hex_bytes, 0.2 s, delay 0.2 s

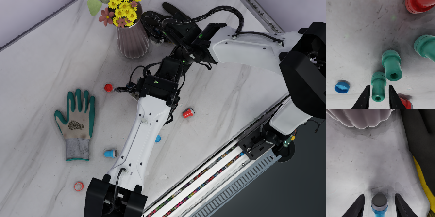R 38 745 291, -27 94 18, 55 0 83, 47. L -5 735 120, 1 100 -2, 55 1 83, 30. Camera 773, 0 98 18, 100 0 0

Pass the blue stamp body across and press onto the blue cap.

8208047D17F481B7FDDF07B873D5E861596A7B7AE0
